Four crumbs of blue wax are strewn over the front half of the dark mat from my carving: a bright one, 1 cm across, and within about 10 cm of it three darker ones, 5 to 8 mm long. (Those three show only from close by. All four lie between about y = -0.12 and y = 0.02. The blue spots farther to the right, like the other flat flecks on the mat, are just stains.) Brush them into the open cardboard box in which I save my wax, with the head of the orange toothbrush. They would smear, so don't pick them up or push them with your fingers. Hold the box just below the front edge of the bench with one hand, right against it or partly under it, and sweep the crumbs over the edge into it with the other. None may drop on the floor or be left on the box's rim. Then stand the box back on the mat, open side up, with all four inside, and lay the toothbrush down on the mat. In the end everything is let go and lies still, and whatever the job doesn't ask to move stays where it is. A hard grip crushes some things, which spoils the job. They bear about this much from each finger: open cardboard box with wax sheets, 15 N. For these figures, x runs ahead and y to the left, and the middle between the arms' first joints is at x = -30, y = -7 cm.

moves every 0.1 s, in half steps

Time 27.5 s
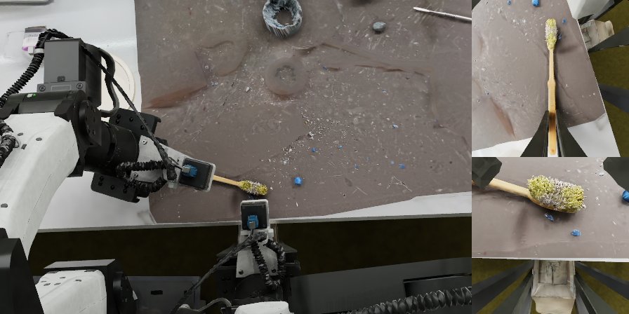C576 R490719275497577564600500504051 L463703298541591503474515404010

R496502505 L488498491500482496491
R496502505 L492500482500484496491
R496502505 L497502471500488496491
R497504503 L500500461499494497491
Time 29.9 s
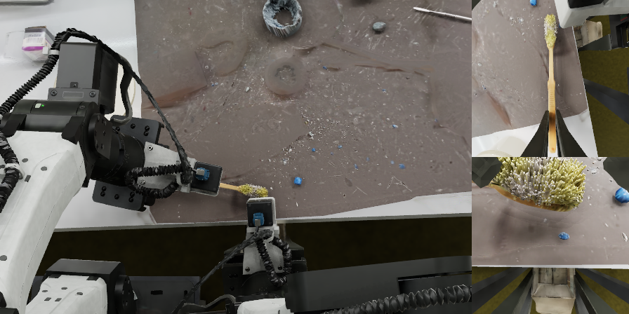C576 R492721276500577564600497503051 L463699295531595502480509403010

R496492499 L530486549510500491491
R494494498 L528488537513500490491
R494496498 L526492527511500489491
L525496518511502489491
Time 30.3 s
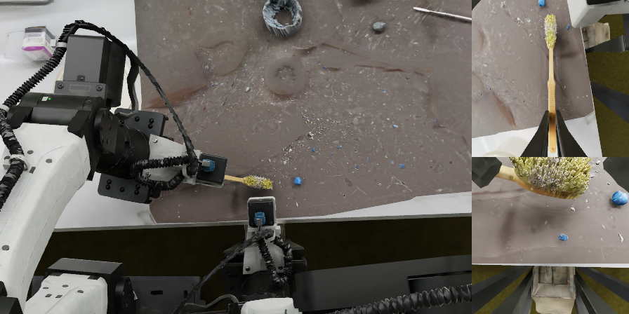C576 R492720276498577564600500503051 L465699297531595504481510402010

L523496513510502491491
L523496513508504490491
L520494514508504490491
L519494516508504490491
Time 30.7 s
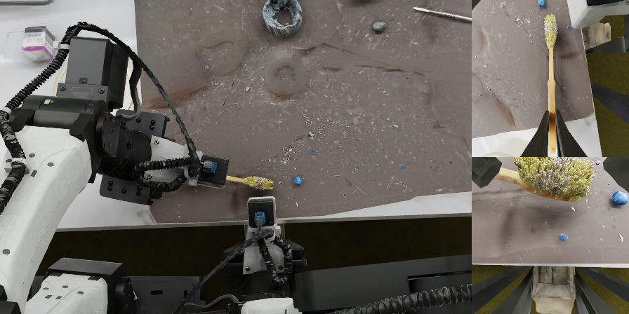C576 R492720276498577564600500503051 L465699297531595504481510402010

L520494514508504490491
L520494514508504490491
L519494512506504490491
L516496508504502491491
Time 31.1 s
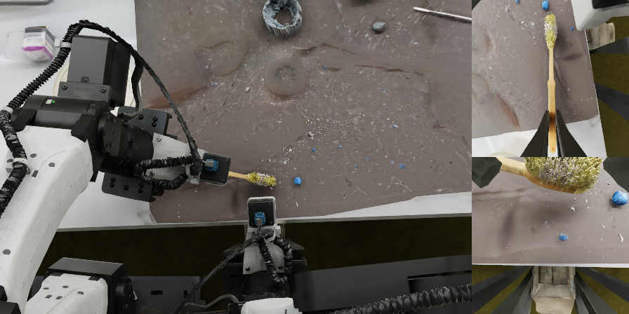C576 R492720276498577564600500503051 L466699298532594506480513403010

L513496505503502493491
L510498502
L505500498
L501500498
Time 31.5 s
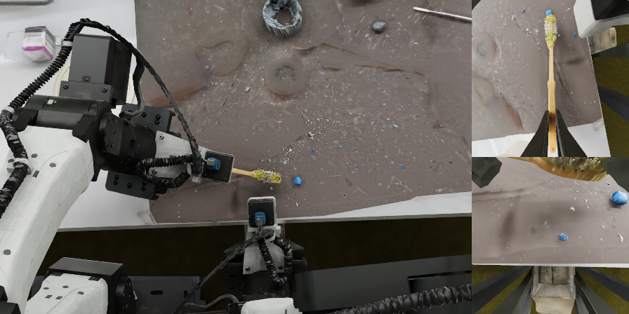C576 R492720276498577564600500503051 L468698299535593507480515403010

hold
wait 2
L498508493500500504491
L499516487501500509491
L498520482501500509491
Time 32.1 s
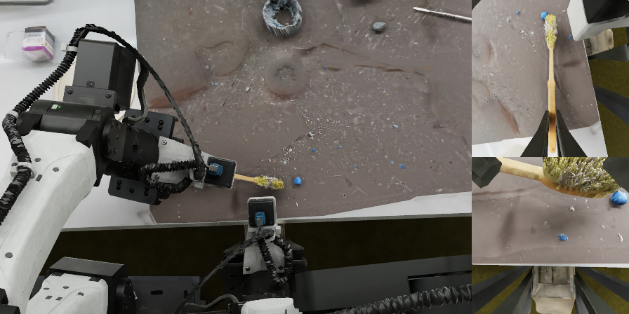C576 R492720276498577564600500503051 L468700297535594506478514403010

L493520484503498510491
L487516484504498510491
L486512481504498510491
L484508476505498509491
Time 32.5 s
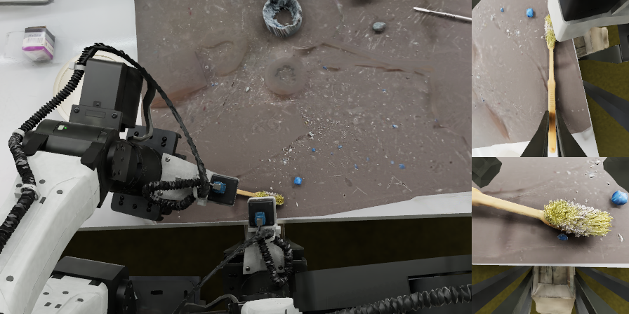C576 R492720276498577564600500503051 L468702293534594507478515404010

L483506472503498508491
L482506465501498509491
L481506460496498509491
L481508451494498510491
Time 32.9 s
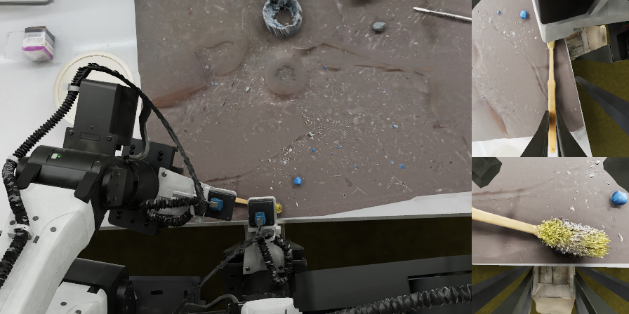C576 R492720276498577564600500503051 L467702290534593512479520404010

L480508447492498510491
L481508456490498509491
L483508467489498511491
L485504477487498510491
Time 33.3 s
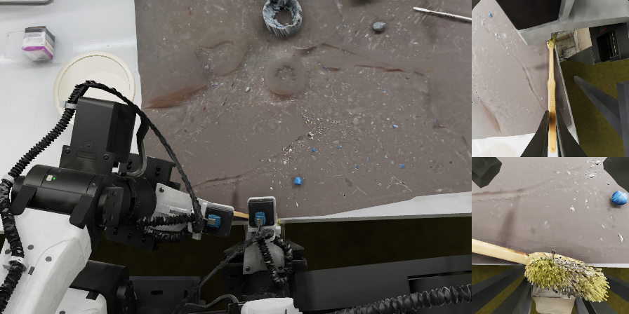C576 R492720276498577564600500503051 L467702286533594512479519404010

L485498483490496509491
L487488499493496512491
L492480516495496513491
R514500501 L500474549499498514491
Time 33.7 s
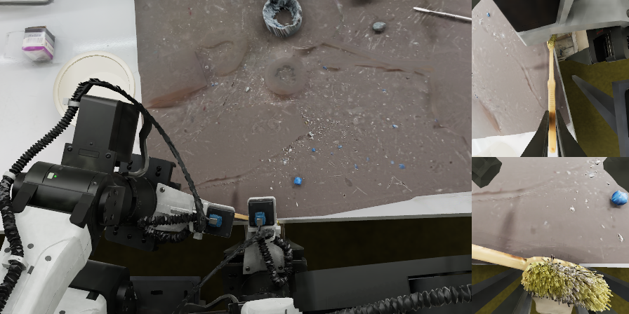C576 R492720276498577564600500503051 L467700286532594510478518404010

R530500501 L505472575499498514491
R540502501 L513478587500500515491
R538502502 L523478599506502511491
R522504500 L521480584510502508491
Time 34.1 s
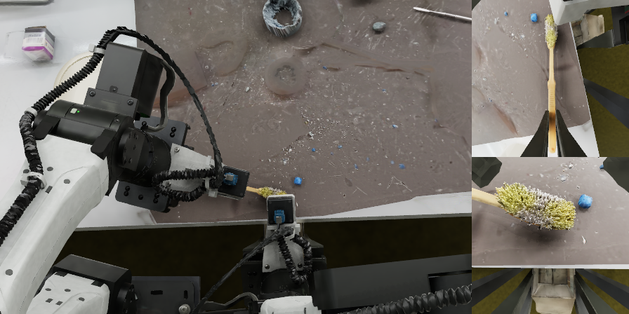C576 R499719276500577564600497503051 L470698296528596504476511404010

R507502498 L530482583510504506491
R496504499 L537484581509508506491
R494504498 L547484588508510507491
R494504498 L532486571509506506491
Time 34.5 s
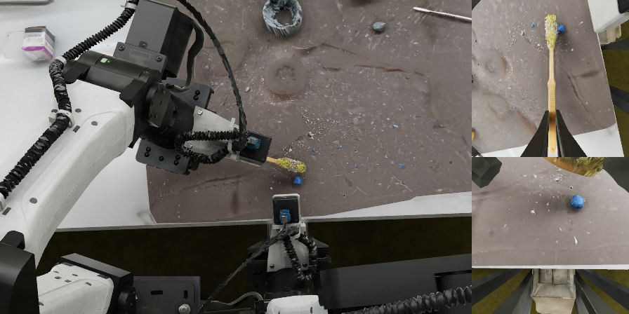C576 R499719276500577564600498503051 L477697306527596504471512405010

R496504499 L532488571509506506491
R496504499 L531490568507506505491
R496502499 L538492573506508507491
L530492561506506507491
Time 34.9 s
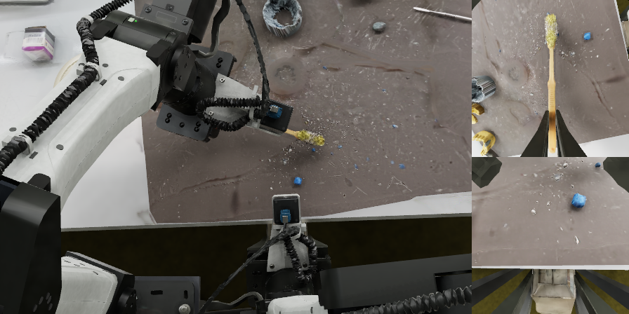C576 R499719276499577564600499502051 L483696315528596504467513407010

L520500553506504507491
L513506548504502506491
L510510545504500506491
L508506540506500507491
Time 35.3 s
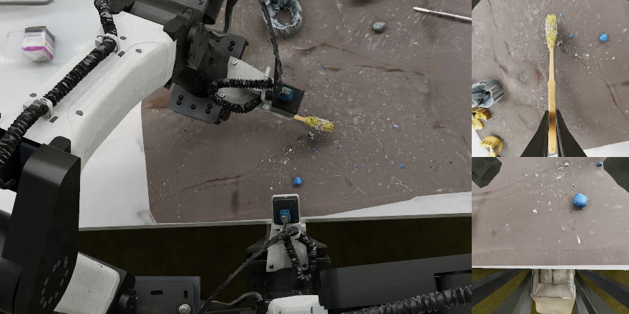C576 R499719276498577564600500502051 L485697319528596503466512407010

L503506525507500505491
L499506514507500505491
L495508507507500505491
L493512502504500506491
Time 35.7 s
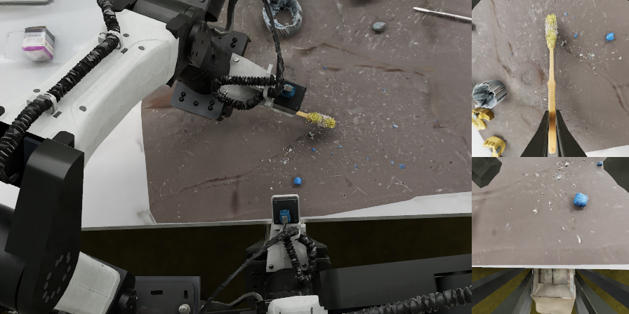C576 R499719276498577564600500503051 L486697320528596504466514407010

L490514494504500506491
L491508496504500506491
L491504501504500506491
L495496507507500505491
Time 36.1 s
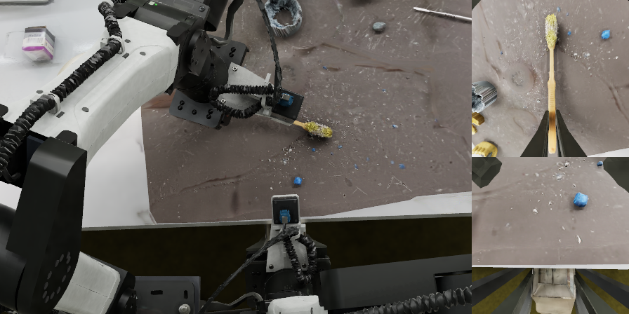C576 R499719276498577564600500503051 L485699318527596502466512407010

L496496509507500505491
L496496509507500505491
L496496509507500505491
L494496509507500505491
L497496507
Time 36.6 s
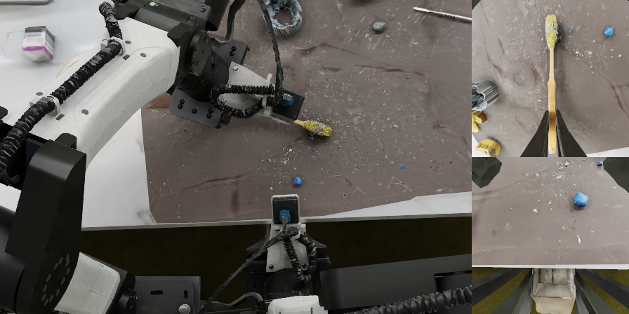C576 R499719276498577564600500503051 L485699319526597504465513407010

L499498504
hold
hold
hold
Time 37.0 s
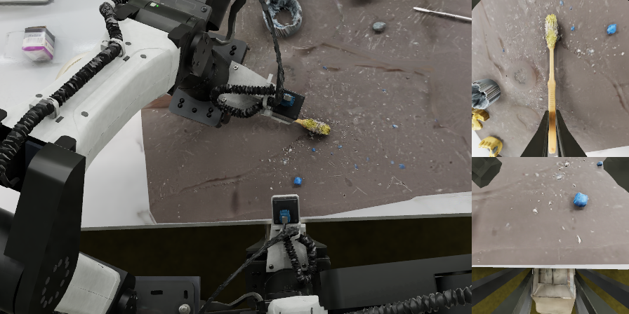C576 R499719276498577564600500503051 L484699319525597505465514407010

hold
L497510486499500497491
L497522471498500495491
L490522460496502494491
L487520452494502493491
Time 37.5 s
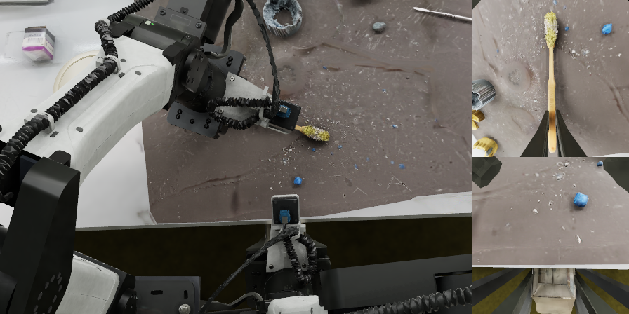C576 R499719276498577564600500503051 L484701316527596507466516407010

L485514451493502495491
L486510449495502496491
L485506451
L487506452
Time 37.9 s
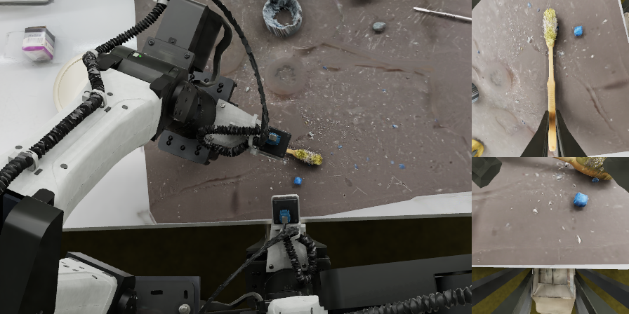C576 R499719276498577564600500503051 L481702308528596506466516407010

L486506454
L486506454
L487506452
L488506450
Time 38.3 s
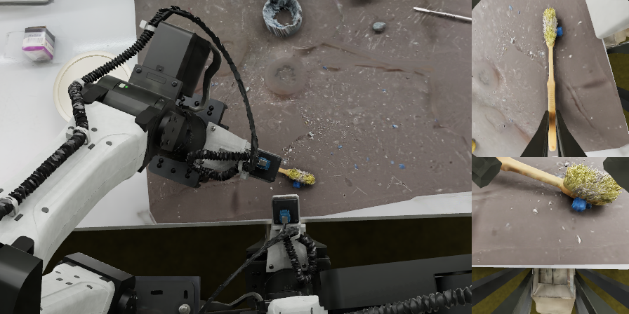C576 R499719276498577564600500503051 L479702302528596507466517408010

L486506447494502500491
L485506445494502500491
L484508442491502501491
L481510439488502502491
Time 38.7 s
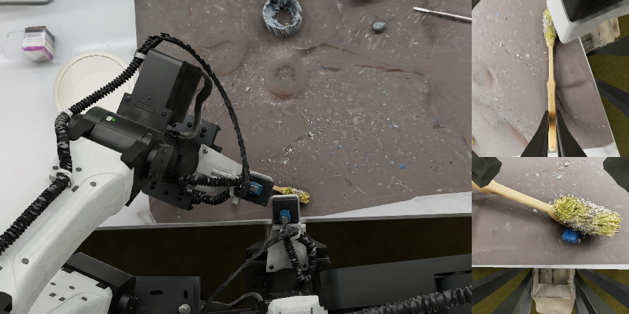C576 R499719276498577564600500503051 L477702297530595510465520408010

L480510436488500504491
L479510434486500503491
L483508446486500503491
L486506460486500503491
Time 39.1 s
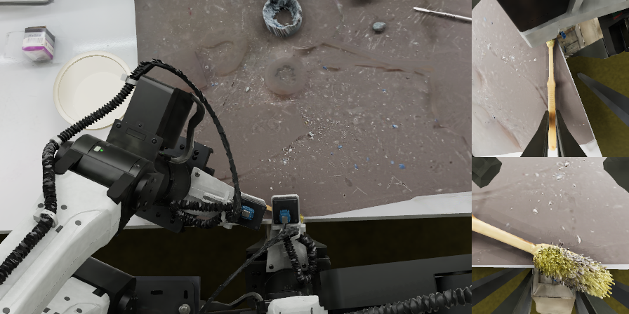C576 R499719276498577564600500503051 L475702291530595510465521409010

L490500472486498503491
L492494477488498504491
L497488492490498504491
L503482508491498505491
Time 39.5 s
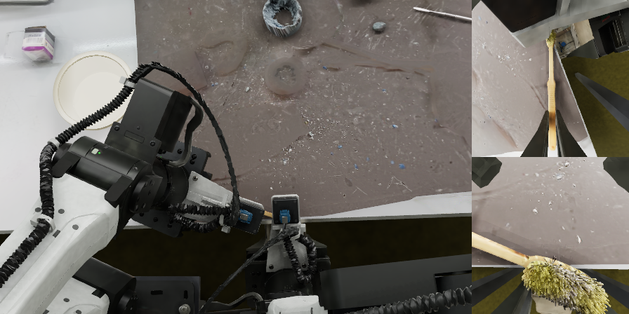C576 R499719276498577564600500503051 L475701290529595508466519408010

L514476536493500506491
L521478556493500506491
L523480567493498508491
L525480572495496507491
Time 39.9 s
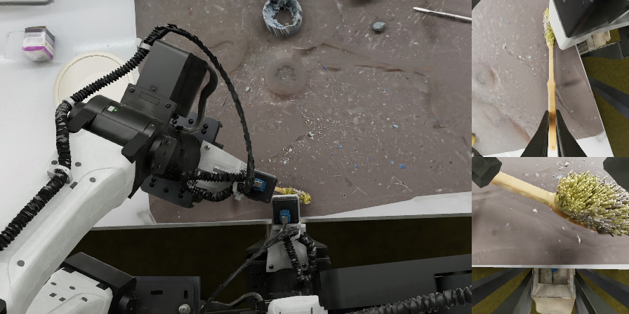C576 R499719276498577564600500503051 L478698298527596507466516408010

L515472581499486504491
L507468585497478501491
L499474568496478500491
L479484558494476500491
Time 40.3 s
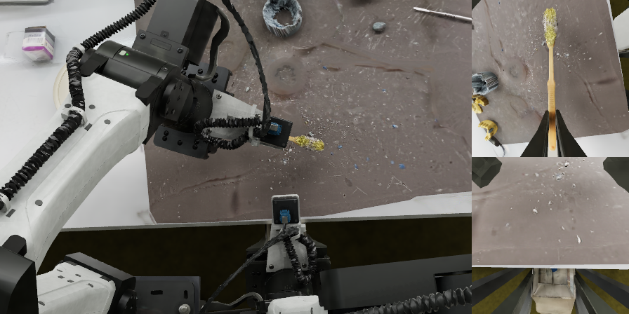C576 R499719276498577564600500503051 L481693311527596512473519406010

L463494544491476501491
L459498538489476500491
L466498532489480500491
L477498521490486498491
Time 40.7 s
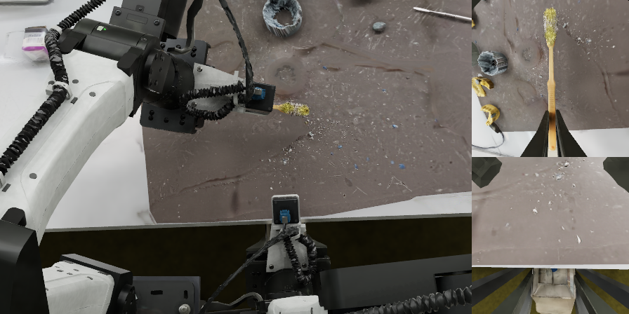C576 R499719276498577564600500503051 L476692318526595515483520403010

L481500516488488497491
L484500513488490497491
L484502513488490497491
L487500512489490496491
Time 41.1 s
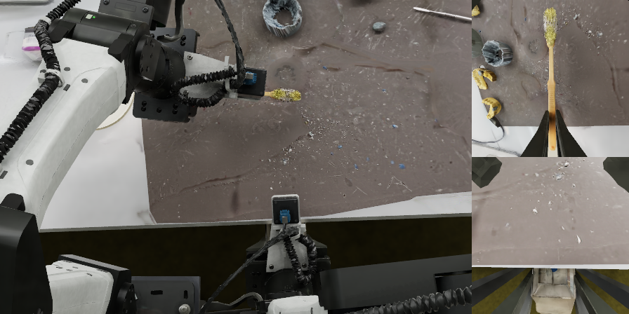C576 R499719276498577564600500503051 L473691321525596516488519403010

L487502510489490496491
L487502510489490496491
L490502509489492496491
L493502506489494496491
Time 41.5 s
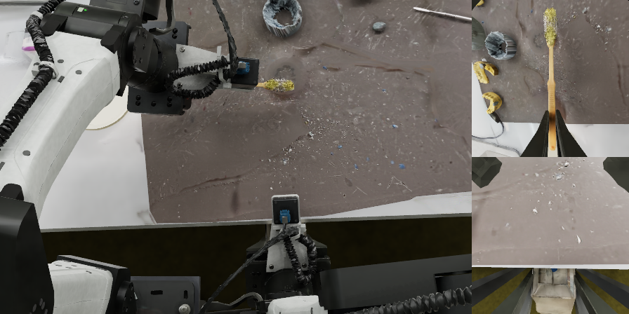C576 R499719276498577564600500503051 L471691323525596517492519402010

L497502501489496496491
L499502497489498496491
L500502496489498496491
L499502497489498496491
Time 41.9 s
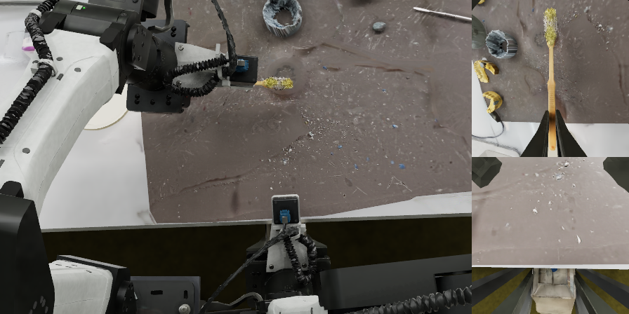C576 R499719276498577564600500503051 L471691323525596516492519402010

L501502498489498496491
L501504498491498496491
L502502494494500498491
L500502494
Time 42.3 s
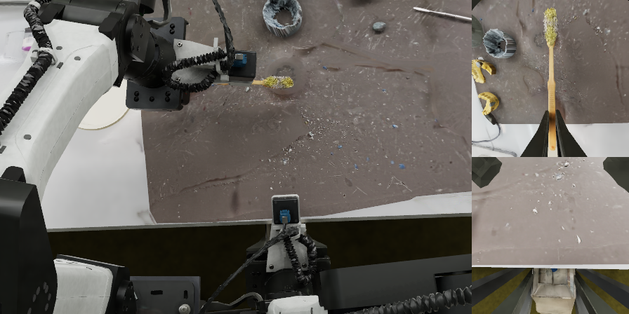C576 R499719276498577564600500503051 L471691323526596513493515401010

hold
hold
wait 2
R501502486 L499508519493496497491
R502502473 L499516534487492495491
